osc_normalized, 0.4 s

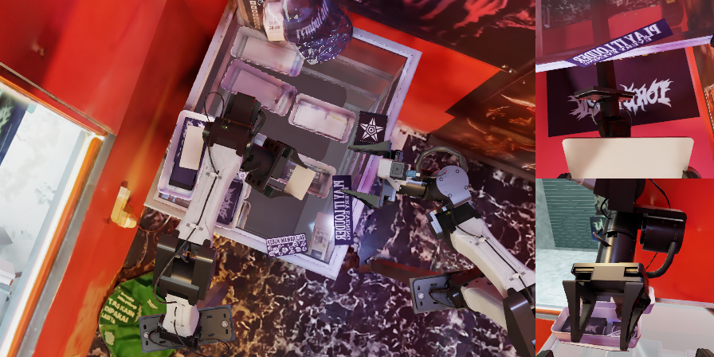R 285 -76 231, 34 94 -1, 94 -34 0, 83. L 289 28 149, -40 -69 -61, 81 -58 12, 63. Camera 188 96 1333, 9 -1 -100, -14 -99 0

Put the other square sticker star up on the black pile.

[0.040, 0.126, -0.001, 0.022, -0.030, 0.031, -0.81, 0.039, -0.004, 0.051, -0.097, 0.157, 0.174, -0.34]
